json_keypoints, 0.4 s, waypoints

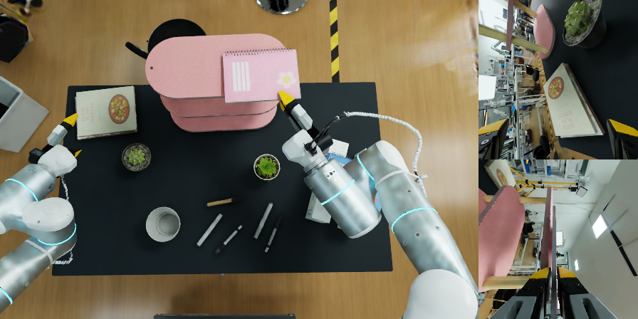R 974 -173 372, 80 61 -1, 1 1 100, 9. L 930 481 128, 73 -30 -62, -57 24 -79, 139. Camera 645 -67 1207, 18 0 -98, 2 -100 0
{"right": {"points": [878.9, -246.0, 373.8, 974.3, -173.5, 357.7, 974.5, -173.2, 387.1]}, "left": {"points": [843.3, 517.3, 202.4, 885.1, 499.7, 65.8, 975.6, 461.8, 190.9]}}

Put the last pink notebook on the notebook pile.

{"right": {"points": [801.0, -280.4, 443.0, 902.0, -216.3, 429.3, 902.8, -216.4, 449.3]}, "left": {"points": [843.1, 517.5, 202.3, 884.7, 499.9, 65.4, 975.7, 462.0, 191.1]}}
